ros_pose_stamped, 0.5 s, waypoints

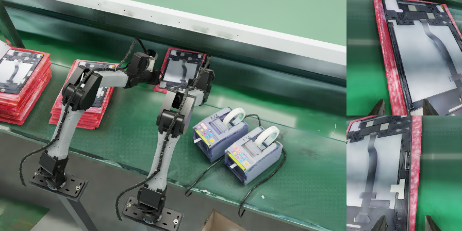R 602 -163 26, 72 31 -63, 17 -95 -26, 43. L 597 15 34, 73 -27 -62, -13 -96 26, 43. Camera -379 -421 1203, 55 21 -81, 33 -94 -1
right_pose: {position: {x: 0.6025, y: -0.1633, z: 0.0264}, orientation: {x: -0.902, y: -0.025, z: -0.402, w: 0.158}}
right_gripper: {position: 0.0431}
left_pose: {position: {x: 0.5974, y: 0.0151, z: 0.0340}, orientation: {x: 0.901, y: -0.007, z: 0.409, w: 0.148}}
left_gripper: {position: 0.0429}

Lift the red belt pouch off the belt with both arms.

right_pose: {position: {x: 0.6126, y: -0.1608, z: 0.0198}, orientation: {x: -0.897, y: -0.025, z: -0.412, w: 0.157}}
right_gripper: {position: 0.0437}
left_pose: {position: {x: 0.5970, y: 0.0143, z: 0.0220}, orientation: {x: 0.899, y: -0.009, z: 0.412, w: 0.149}}
left_gripper: {position: 0.0437}
